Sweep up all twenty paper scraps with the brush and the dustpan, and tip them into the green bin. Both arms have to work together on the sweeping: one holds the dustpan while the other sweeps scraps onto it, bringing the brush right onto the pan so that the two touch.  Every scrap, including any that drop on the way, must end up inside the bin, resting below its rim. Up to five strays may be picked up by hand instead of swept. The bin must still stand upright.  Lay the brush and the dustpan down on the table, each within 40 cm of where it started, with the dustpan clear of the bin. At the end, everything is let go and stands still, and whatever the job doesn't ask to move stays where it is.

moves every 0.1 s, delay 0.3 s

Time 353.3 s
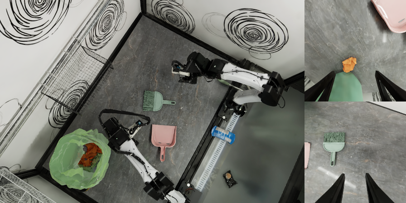C579 R539772339443582506510500600046 L468780255502600501571499429091

L504505494497500497500
L504505495497500497500
L504505495497500497500
L505505494497500497500
L504505494497500497500
L505505494497500497500
L505505494496500497500
L505505494496500497500
L504505493496500497500
L504505494497500497500
L503505494497500497500
L504505494497500497500
L504505494497500497500
L504505494497500497500
L496504493493503502500
L488503492489507507500
L480504491486511512500
L475504490484513515500
L475504490483514516500
L474503491482514517500
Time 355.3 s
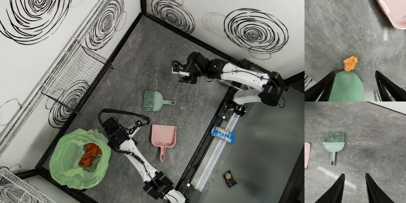C579 R539772339443582506510500600046 L465780255498600498569500427091

L475508490483513515500
L477514488484512514500
L480523487487508510500
L483532486490505507500
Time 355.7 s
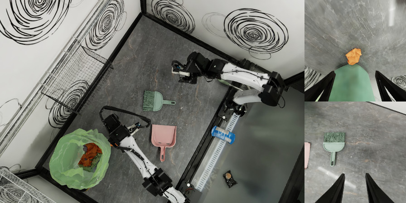C579 R539772339443582506510500600046 L459781253483598486559498419091

L485536488493503504500
L486538489495501503500
L487535490496500502500
L487532489497499502500
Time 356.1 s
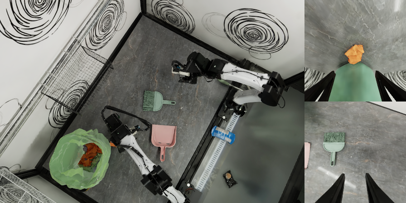C579 R539772339443582506510500600046 L455787251474594479551496414091

L487529490497499502500
L489529489497499501500
L492522490497500501500
L495515490496500500500
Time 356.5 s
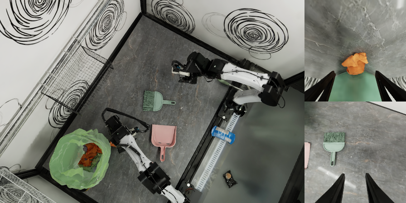C579 R539772339443582506510500600046 L453797250473594479551495414091

L496508492496500500495
L497506492496499500495
L497506491496499500491
L497505492496499500491
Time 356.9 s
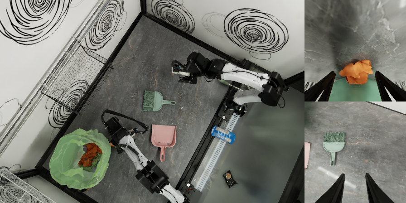C579 R539772339443582506510500600046 L451802250472594480550496414090

L497504492496499500491
L498504491496499500491
L498504491496499500491
L498504491496499500491
